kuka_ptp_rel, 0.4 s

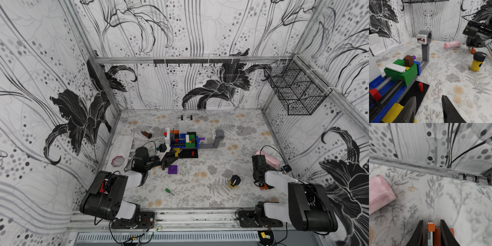R joints -2 74 19 -20 51 68, 182 -444 39, 15 -78 -61, -98 -20 2, 24. L joints -13 83 18 50 54 10, 274 107 149, 38 -91 -15, -92 -38 0, 33. Camera -129 58 895, 64 0 -77, -1 -100 -1

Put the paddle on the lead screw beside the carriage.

R: PTP_REL {A1 0.17, A2 0.41, A3 0.40, A4 -0.65, A5 0.13, A6 0.36}
R: GRIP(0.0)
L: GRIP(33.8)
